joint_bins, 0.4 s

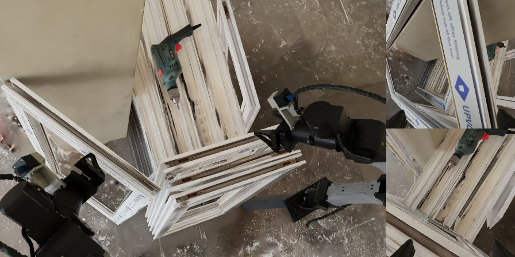R joints 40 86 103 -69 9 17, 298 -95 919, 55 27 -79, 37 -93 -6, 80. L joints 24 93 102 -70 34 -10, 377 376 897, 61 -34 -72, 21 -80 56, 93. Camera 255 335 1611, 14 -32 -94, -43 -87 24

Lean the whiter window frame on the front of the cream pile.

150 141 135 143 141 137 217 132 141 133 138 147 114 255
